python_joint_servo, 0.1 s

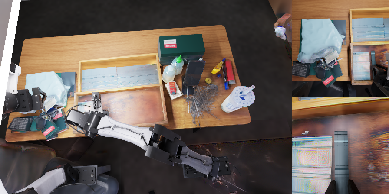R joints 68 137 119 -52 24 64, 267 177 56, 48 14 -86, 2 -99 -14, 19. L joints 13 76 98 -83 7 11, 277 346 303, 49 0 -87, 1 -100 0, 92. Camera 55 -40 857, 33 -1 -94, -6 -100 -1
right.servo_j([1.187, 2.389, 2.081, -0.901, 0.415, 1.113])
right.gripper.move(0.019)
left.servo_j([0.219, 1.322, 1.716, -1.450, 0.116, 0.184])
left.gripper.move(0.092)

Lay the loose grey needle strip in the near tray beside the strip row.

right.servo_j([1.186, 2.389, 2.073, -0.883, 0.414, 1.113])
right.gripper.move(0.000)
